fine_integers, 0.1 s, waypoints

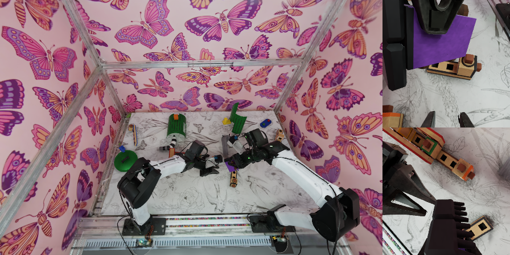R 251 -132 158, 20 49 -85, 56 -77 -31, 33. L 238 -61 92, -8 -83 -56, -100 9 1, 26. Camera -105 73 888, 62 0 -78, -2 -100 -1
25114,-13187,15801,-25569,-7308,-4733,3272,23807,-6074,9199,15455,-16814,8096,2594

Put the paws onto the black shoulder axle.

24973,-14428,13786,-27281,-4662,-3147,0,24307,-6530,7642,15844,-16775,8209,2542
